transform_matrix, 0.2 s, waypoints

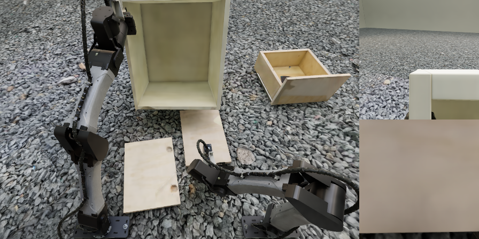R 225 -94 20, 63 4 -78, 9 -100 3, 92. L 617 210 483, 100 0 8, -1 -100 1, 13. Camera -84 7 828, 57 1 -82, 0 -100 -2
right matrix: 0.771 0.087 0.631 0.225 0.083 -0.996 0.036 -0.094 0.631 0.025 -0.775 0.020; gripper: 0.092
left matrix: -0.083 -0.006 0.997 0.617 0.012 -1.000 -0.005 0.210 0.996 0.012 0.083 0.483; gripper: 0.013

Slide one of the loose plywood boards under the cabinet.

right matrix: 0.742 0.090 0.664 0.249 0.045 -0.995 0.084 -0.080 0.668 -0.032 -0.743 0.032; gripper: 0.093
left matrix: -0.082 -0.005 0.997 0.616 0.012 -1.000 -0.004 0.210 0.997 0.012 0.082 0.483; gripper: 0.000
